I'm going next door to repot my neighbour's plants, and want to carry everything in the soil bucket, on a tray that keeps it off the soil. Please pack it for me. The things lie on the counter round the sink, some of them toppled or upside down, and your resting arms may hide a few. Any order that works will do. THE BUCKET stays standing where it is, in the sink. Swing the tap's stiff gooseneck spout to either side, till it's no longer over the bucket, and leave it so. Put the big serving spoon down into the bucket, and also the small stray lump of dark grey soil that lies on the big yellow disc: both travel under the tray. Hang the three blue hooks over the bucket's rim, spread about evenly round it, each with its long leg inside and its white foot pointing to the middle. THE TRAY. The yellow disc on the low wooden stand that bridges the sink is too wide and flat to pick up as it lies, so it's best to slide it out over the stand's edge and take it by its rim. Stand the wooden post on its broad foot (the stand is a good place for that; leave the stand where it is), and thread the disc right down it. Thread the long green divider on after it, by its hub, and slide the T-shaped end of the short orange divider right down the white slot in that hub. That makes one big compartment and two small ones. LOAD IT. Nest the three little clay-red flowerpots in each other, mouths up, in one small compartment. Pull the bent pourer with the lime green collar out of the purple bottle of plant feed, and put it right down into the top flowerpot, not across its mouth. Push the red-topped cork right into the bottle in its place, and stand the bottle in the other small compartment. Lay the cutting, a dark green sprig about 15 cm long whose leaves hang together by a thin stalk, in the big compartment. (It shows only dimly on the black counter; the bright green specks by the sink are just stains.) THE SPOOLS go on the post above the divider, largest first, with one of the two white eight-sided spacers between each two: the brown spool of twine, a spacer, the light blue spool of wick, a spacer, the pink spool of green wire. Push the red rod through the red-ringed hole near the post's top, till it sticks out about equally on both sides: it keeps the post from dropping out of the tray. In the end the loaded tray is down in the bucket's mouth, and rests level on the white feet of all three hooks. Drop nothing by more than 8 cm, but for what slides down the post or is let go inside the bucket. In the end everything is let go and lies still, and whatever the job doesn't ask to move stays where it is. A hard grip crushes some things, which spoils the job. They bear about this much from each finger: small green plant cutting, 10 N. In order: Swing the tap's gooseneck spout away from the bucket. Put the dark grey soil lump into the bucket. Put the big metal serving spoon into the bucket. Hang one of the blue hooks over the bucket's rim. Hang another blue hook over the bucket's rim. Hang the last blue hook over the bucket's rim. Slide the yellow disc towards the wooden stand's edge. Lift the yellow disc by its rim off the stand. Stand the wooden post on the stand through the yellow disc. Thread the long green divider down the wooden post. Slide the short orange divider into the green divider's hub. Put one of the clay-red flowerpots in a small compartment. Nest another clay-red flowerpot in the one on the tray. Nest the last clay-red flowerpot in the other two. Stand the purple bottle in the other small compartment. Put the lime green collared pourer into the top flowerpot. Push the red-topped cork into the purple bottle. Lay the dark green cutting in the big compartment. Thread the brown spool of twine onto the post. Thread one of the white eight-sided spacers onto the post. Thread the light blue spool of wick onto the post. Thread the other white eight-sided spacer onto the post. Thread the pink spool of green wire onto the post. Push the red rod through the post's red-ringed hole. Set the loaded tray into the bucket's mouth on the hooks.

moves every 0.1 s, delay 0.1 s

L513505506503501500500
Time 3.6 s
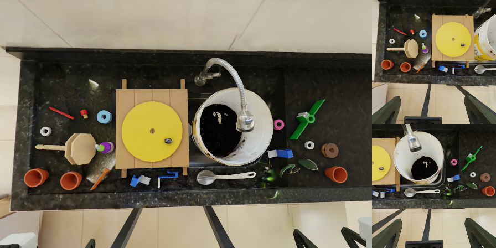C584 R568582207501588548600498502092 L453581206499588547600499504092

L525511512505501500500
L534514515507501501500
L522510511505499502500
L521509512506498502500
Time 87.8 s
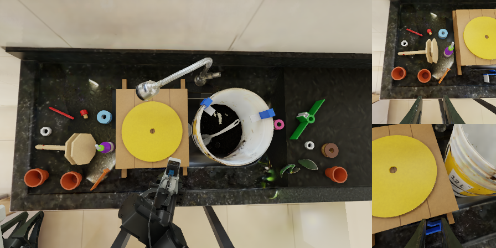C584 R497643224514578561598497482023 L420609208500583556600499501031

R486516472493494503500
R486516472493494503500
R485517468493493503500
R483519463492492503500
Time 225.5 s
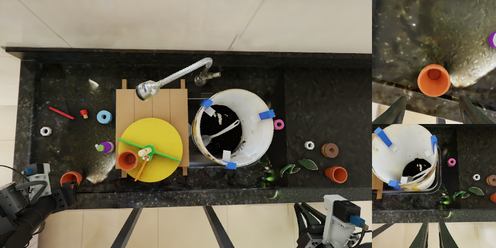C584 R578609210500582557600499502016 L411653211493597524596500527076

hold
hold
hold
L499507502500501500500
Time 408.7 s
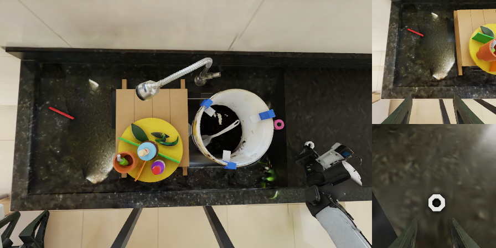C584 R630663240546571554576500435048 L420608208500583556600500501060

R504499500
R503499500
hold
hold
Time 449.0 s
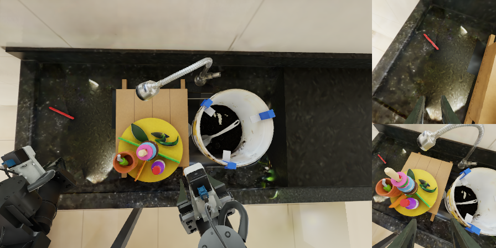C584 R512601228474574562593502536050 L417632235469578554588503547025

R531509489497502498500 L494509526504485502500
R540510487496504497500 L495517531504483502500
R526507490497502498500 L496513520503487502500
R525507490497501498500 L495511520504486502500
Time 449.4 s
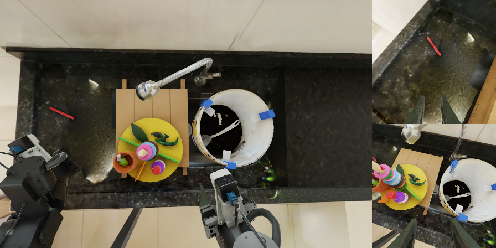C584 R524602225479575563595502530050 L416638242462577551581503558025

R530510489496502498500 L495511525505485503500
R539512486496504497500 L496517531505483503500
R540510486496504498500 L496523527503482503500
R539510486496503498500 L495523526503481503500
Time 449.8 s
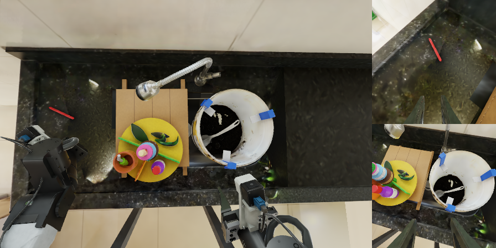C584 R536603222484577562597502523050 L415644250454575547573502569025

R539510487496503498500 L494522525503481503500
R537511486496502498500 L495522524503481504500
R537511486496502498500 L495523525503481504500
R536511486496501498500 L496523525504482504500
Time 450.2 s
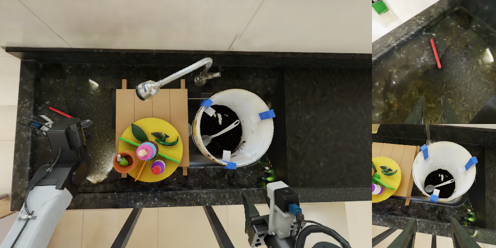C584 R551605218490578561599501514050 L413652258445575538559503580025

R537511486495501498500 L489522522504482504500
R536511486495501498500 L483522517504483504500
R533510487496501499500 L479521513504484504500
R520508490497499499500 L483515508502488504500
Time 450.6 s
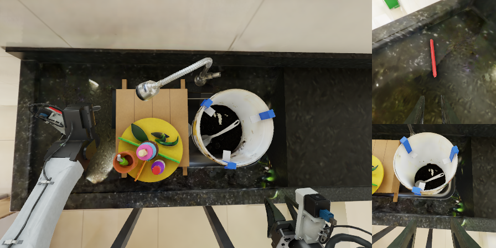C584 R565607214496581559600500506050 L411660265439573531547501588025

R516507492497498500500 L486509503501492503500
R514507493498498500500 L488503502502495503500
R516507494498499500500 L490501502501497502500
R512507495498499500500 L492502503
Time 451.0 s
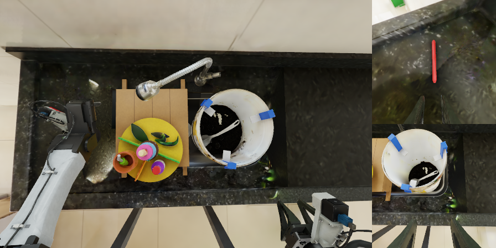C584 R572607212498581559600500503050 L409662266438573529543501590025

R509507496 L493502503
R507507496497499500500 L493504502
R506508496497499501500 L494505501500499502500
R505508497497499501500 L493506501
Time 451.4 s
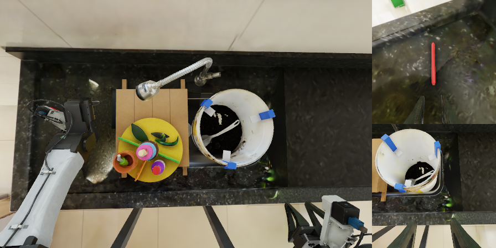C584 R576607211500580559600499501050 L408661266438572529542500591025

R506508497497499501500 L494506501
R505508497497499501500 L494507499498500501500
R503508498497498501500 L495507499
R500508499497497501500 L495507500
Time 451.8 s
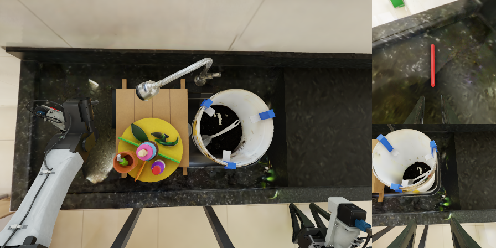C584 R578607210501580560600499499050 L408661267438572530542499591025

R498508499496497501500 L496507500
R497509499496497502500 L496507500
R498508500497498502500 L497505500
R498507500497498501500 L497502501
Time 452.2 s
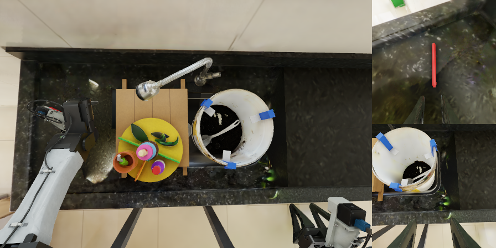C584 R578608210500581559600499500050 L407663266437573529542501591025

R498505500 L498499502
R499503499 L499498502
hold
hold
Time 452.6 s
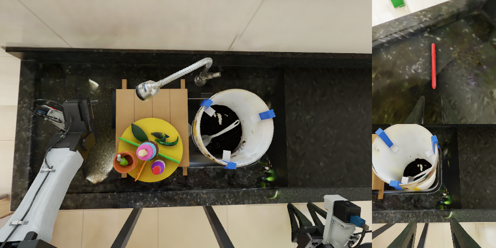C584 R578609210499582557600500502050 L407663267437572529543500590025

hold
hold
hold
hold
L495506502
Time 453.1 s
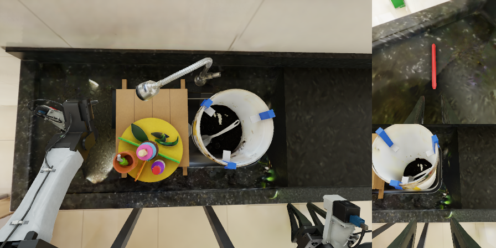C584 R578609210499582557600500502050 L407663267437572529542501591025

L491511504
L490512503
L491512502
L493509504
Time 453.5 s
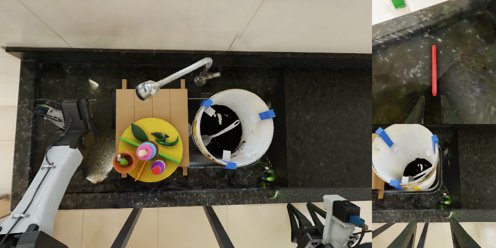C584 R578609210499582557600500502050 L404666268436572528541501591025

L495507505
L495507504
L496507503
L496507503
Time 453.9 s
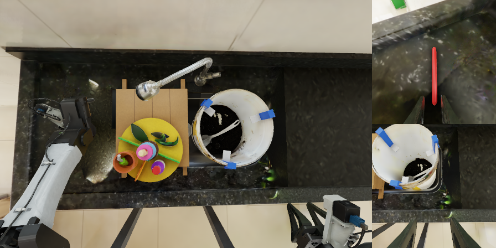C584 R578609210499582557600500502050 L401668269436571528541501591025

L496508503
L498506503
L500504502
L502502502
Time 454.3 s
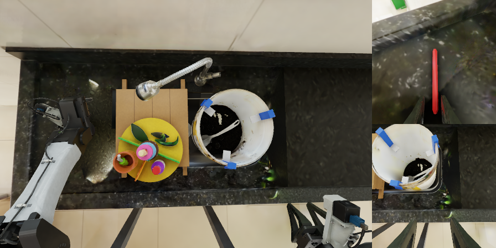C584 R578609210499582557600500502050 L400670269435571528541502591025

L502502502
L502502502
L502502501
L501501501
hold
